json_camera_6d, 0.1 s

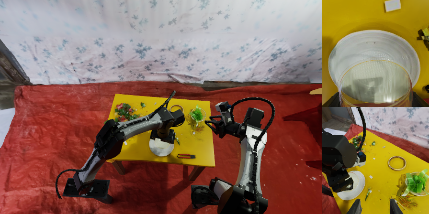R 221 61 820, -69 -25 68, 70 -46 54, 36. L 8 179 968, -4 56 83, 97 20 -9, 81. Camera 967, 2 -55 -83
{"right": {"position": [0.221, 0.061, 0.820], "rotation": [-0.175, -0.850, -0.496, 0.700, -0.462, 0.544], "gripper": 0.036}, "left": {"position": [0.008, 0.179, 0.968], "rotation": [0.221, -0.802, 0.554, 0.975, 0.203, -0.095], "gripper": 0.081}}

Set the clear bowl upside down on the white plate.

{"right": {"position": [0.221, 0.061, 0.820], "rotation": [-0.174, -0.851, -0.496, 0.700, -0.461, 0.545], "gripper": 0.036}, "left": {"position": [0.004, 0.185, 0.979], "rotation": [0.218, -0.805, 0.552, 0.975, 0.199, -0.096], "gripper": 0.078}}
